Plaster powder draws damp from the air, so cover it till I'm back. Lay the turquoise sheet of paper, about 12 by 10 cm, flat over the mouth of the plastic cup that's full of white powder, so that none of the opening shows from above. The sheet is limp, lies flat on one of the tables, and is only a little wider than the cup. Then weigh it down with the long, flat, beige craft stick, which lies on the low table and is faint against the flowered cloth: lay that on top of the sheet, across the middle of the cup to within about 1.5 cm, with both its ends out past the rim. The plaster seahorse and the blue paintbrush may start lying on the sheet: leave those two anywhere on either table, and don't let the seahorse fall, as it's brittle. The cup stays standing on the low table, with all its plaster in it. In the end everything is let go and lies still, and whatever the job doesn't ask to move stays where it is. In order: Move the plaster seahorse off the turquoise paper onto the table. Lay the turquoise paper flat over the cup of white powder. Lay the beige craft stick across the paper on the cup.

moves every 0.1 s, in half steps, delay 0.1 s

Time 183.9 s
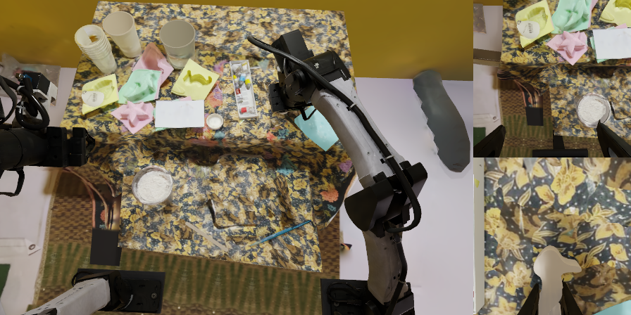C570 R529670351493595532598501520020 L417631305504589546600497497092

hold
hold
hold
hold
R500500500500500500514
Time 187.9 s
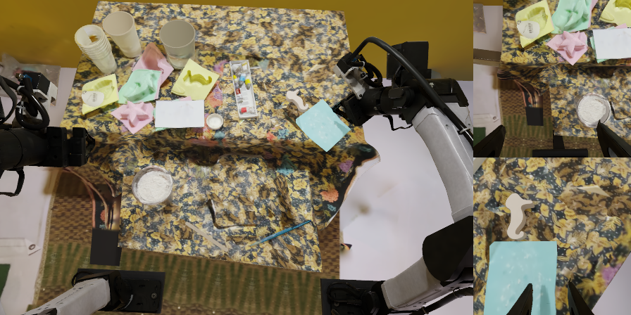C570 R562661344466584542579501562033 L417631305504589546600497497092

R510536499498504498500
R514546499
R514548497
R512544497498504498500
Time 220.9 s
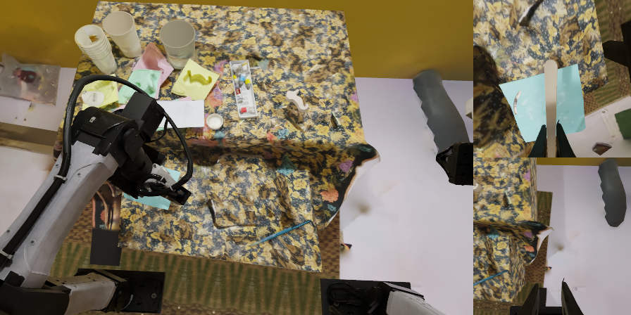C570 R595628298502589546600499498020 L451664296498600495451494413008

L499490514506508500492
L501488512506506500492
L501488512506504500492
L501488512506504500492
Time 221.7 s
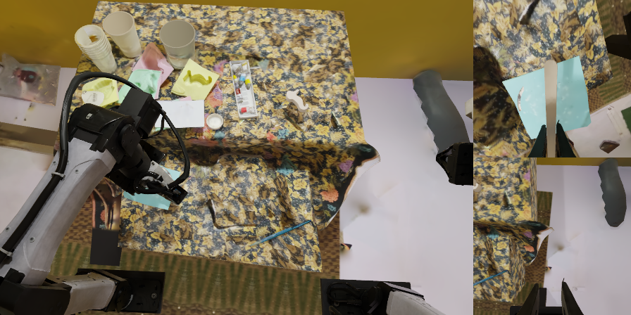C570 R595628298502589546600499498020 L450663297499600496447496415008

hold
hold
hold
hold
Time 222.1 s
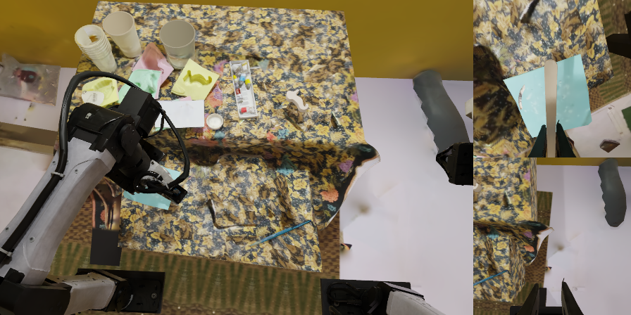C570 R595628298502589546600499498020 L450663298498600497447496415008

L496510500
L492520500
L486536495
L483552485
L485546479494502502492
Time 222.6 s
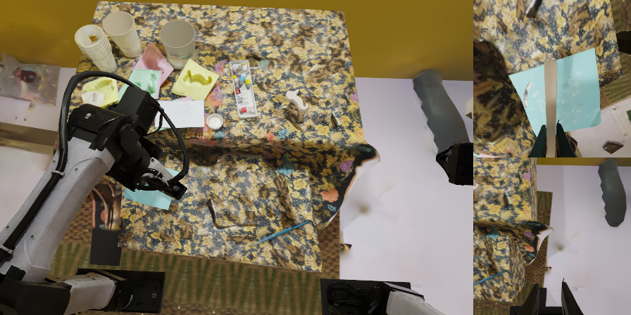C570 R595628298502589546600499498020 L449665300499600500447499415008

L491532479
L493518478
L495510480
L495506480
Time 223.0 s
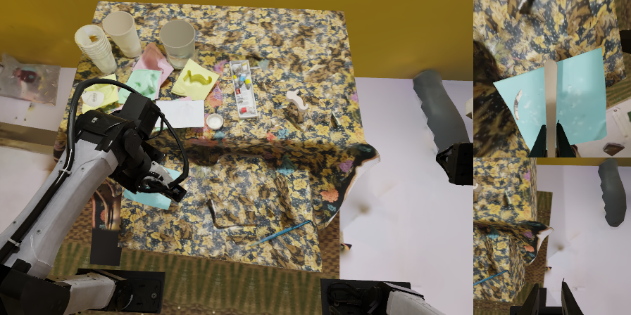C570 R595628298502589546600499498020 L449670300498600499447498415008

L495504482
L495506482
L495506482
L495502486
L498500492
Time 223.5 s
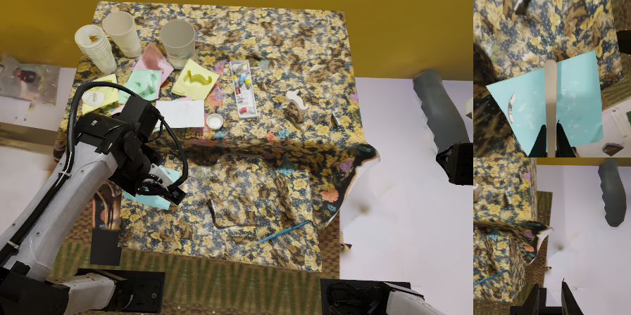C570 R595628298502589546600499498020 L448671299498600498447497415009

L500500494
L500502496
hold
hold
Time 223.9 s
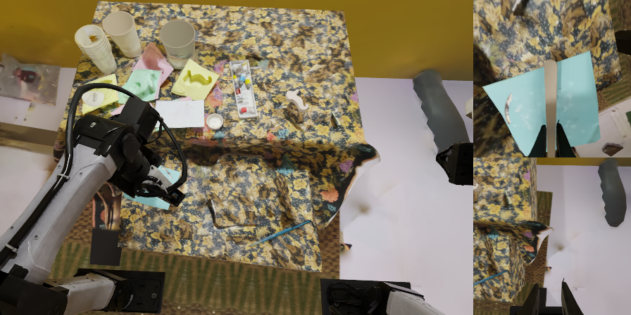C570 R595628298502589546600499498020 L448671298498600498447497415009

hold
L500500498498500500516
L500500498498500500516
L500500500500500500512
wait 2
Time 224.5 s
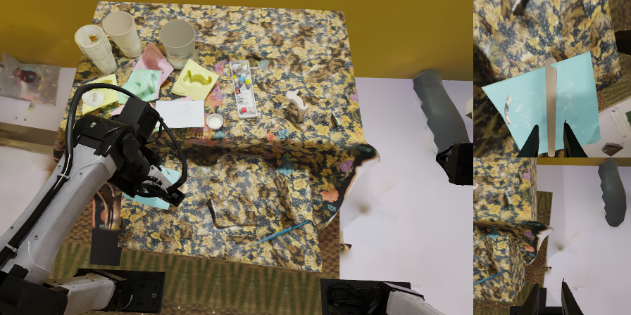C570 R595628298502589546600499498020 L448671298498600498447497415023

hold
L500490500
L500480500
L486458507504488500500
L473434522510478497500
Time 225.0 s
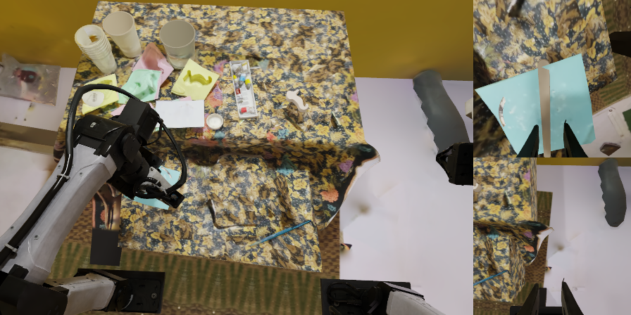C570 R595628298502589546600499498020 L447671297497600496447495416023

L434424540520450495500
L405424548526428494500
L385428547526414494500
L384432545526412496500
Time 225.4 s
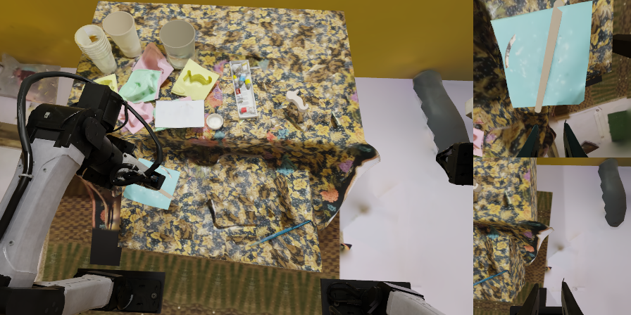C570 R595628298502589546600499498020 L434660301499600501471501404023

L408446538522428497500
L436458528518444497500
L467474520510466497500
L487482515506480498500
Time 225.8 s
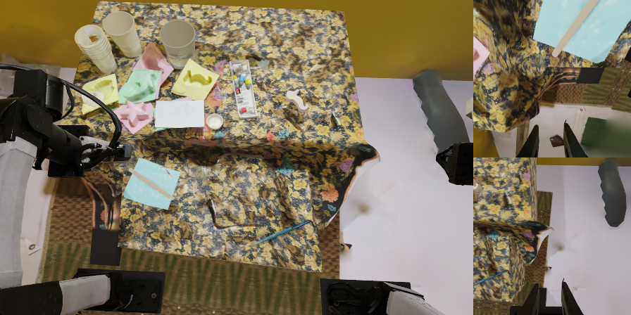C570 R595628298502589546600499498020 L419653305498599510507510401023

L497488514504490498500
L499490514504494500500
L499490514504494500500
L499490514504494500500
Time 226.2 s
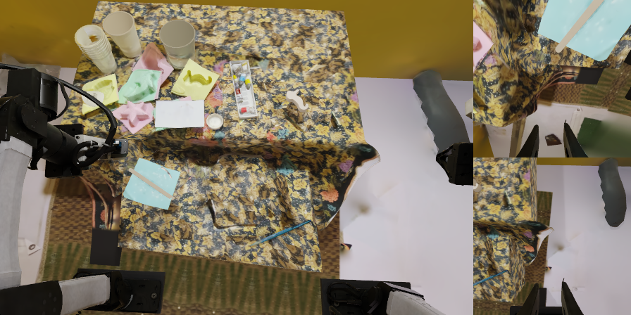C570 R595628298502589546600499498020 L418653305498599511511511401023

L499494510
L500500506
hold
hold
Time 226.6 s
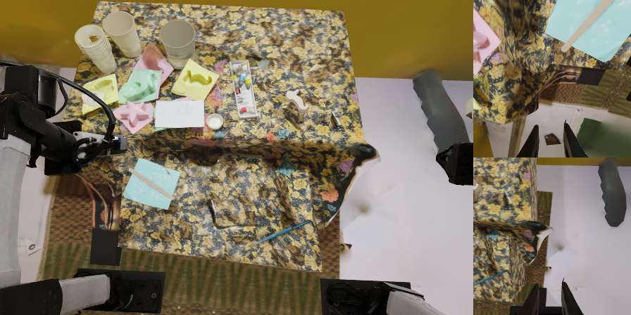C570 R595628298502589546600499498020 L418652306497599512514512402023

hold
hold
hold
hold
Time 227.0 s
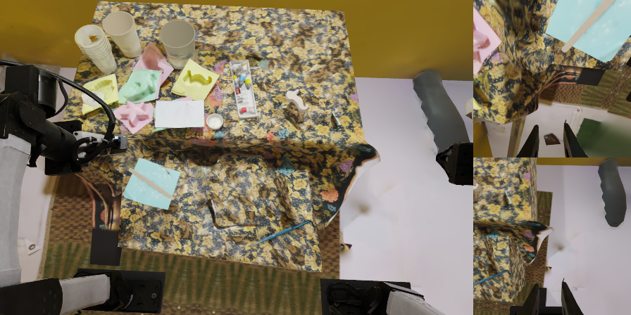C570 R595628298502589546600499498020 L417652306497599512514512402023

hold
hold
hold
hold
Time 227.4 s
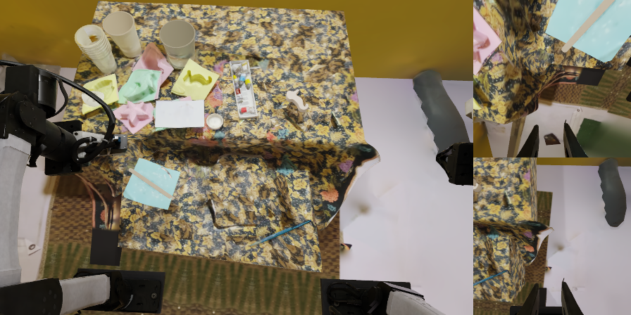C570 R595628298502589546600499498020 L417652306497599512514512402023

hold
hold
hold
hold
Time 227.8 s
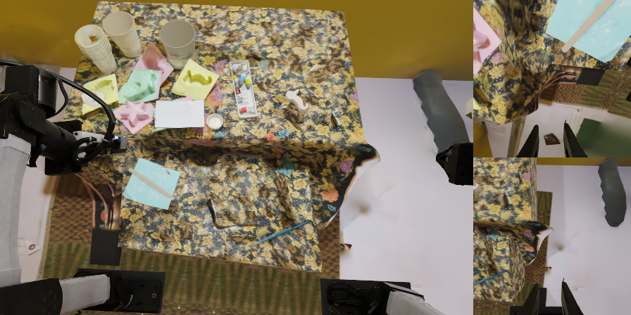C570 R595628298502589546600499498020 L417652306497599512514512402023

done
